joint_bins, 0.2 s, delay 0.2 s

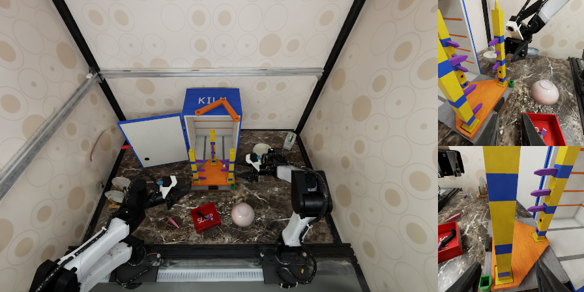R joints 1 101 52 -6 -76 -57, 341 -138 148, 14 97 -19, 99 -14 4, 59. L joints -21 47 15 16 44 12, 212 104 200, 40 -90 -17, -91 -41 -1, 26. Camera -145 -36 907, 64 0 -77, -1 -100 0

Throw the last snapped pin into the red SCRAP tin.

134 135 135 123 127 123 160 128 128 128 128 127 128 70
